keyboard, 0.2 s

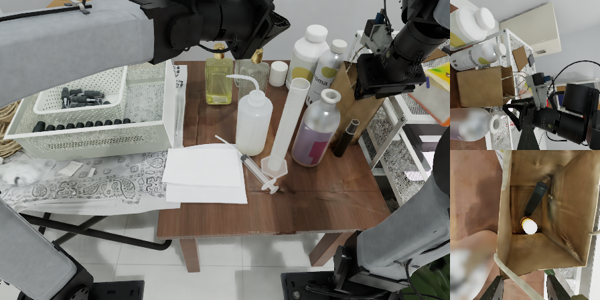R 300 371 443, 3 94 33, 100 -6 6, 41. L 103 237 457, 83 27 49, 38 -92 -13, 0. Camera 554, 2 78 62, 100 -2 0

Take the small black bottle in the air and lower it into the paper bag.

R> f19 s5 e2 j1
